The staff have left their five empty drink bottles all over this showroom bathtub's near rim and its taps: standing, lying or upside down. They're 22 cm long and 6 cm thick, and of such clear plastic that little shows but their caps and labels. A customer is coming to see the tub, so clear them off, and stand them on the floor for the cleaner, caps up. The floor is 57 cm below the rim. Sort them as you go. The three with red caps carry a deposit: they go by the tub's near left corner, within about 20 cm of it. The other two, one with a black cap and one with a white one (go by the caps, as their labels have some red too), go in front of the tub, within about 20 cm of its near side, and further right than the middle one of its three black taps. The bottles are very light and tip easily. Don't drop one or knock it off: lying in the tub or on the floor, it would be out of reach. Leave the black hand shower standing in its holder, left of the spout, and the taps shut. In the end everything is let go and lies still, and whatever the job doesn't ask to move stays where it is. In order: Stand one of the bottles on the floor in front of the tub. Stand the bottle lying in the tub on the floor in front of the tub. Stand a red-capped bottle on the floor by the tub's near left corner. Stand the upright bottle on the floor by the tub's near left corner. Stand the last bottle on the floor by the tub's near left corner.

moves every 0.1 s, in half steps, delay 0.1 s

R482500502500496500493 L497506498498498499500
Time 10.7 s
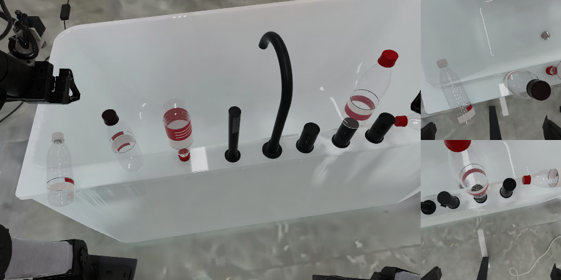C557 R597603328504585552600501491092 L421607346505588547600498492092

R465500505502492501493 L494512498
R439502507503486502486 L491520496496496499500
R424500509505484503488 L489522495496494499500
R435494507508488503494 L489514498497494501500
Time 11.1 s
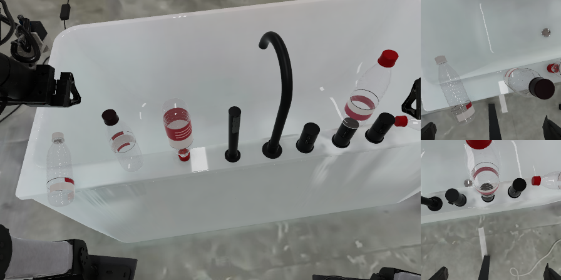C557 R591604329500586551600501498077 L420610346505589545600498493092

R433490506508490503500 L488514497497494501500
R428490507507488504500 L483518496497492501500
R418492507508486506500 L482524495497492501500
R443494505507492504500 L485514497499492502500
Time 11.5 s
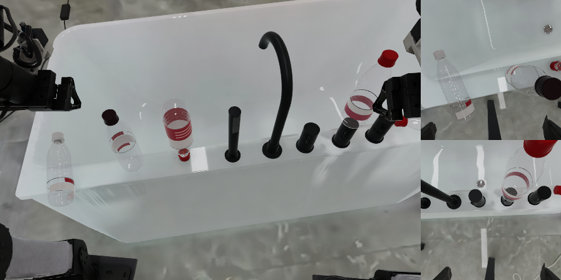C557 R576604331491584553599504511074 L419614345505591541600497496092

R443496505507492504500 L485514494499492502500
R435494507508490503500 L482518495499490502500
R418494507509486504500 L478526490496490502500
R443496505505492503500 L481516492498492503500
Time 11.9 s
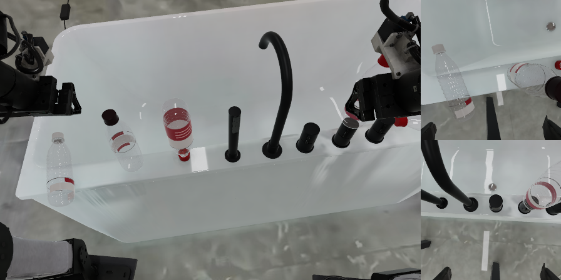C557 R566604332486583554598505519074 L418618344504592538600496498092

R445498506505494503500 L481516492498492503500
R436500509505492503500 L478522493498490503500
R417502512507486504500 L476530489494488501500
R443504510503492502500 L480520491496490502500
